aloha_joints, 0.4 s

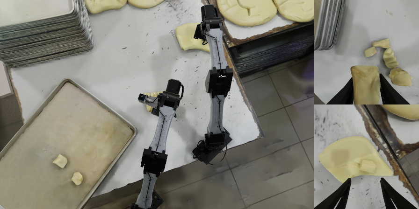R joints -39 137 132 -72 6 21, 393 -567 101, 11 -21 -97, -87 -49 1, 67. L joints -58 140 137 -86 -18 -85, 297 -145 97, 27 16 -95, 46 -89 -2, 48. Camera 96 46 1459, 15 -15 -98, -68 -73 0
[-1.005, 2.451, 2.383, -1.494, -0.314, -1.487, 0.51, -0.672, 2.398, 2.307, -1.255, 0.098, 0.362, 0.71]

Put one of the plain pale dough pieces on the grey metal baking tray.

[-0.956, 2.343, 2.195, -1.401, -0.306, -1.432, 0.50, -0.634, 2.270, 2.075, -1.155, 0.096, 0.360, 0.64]
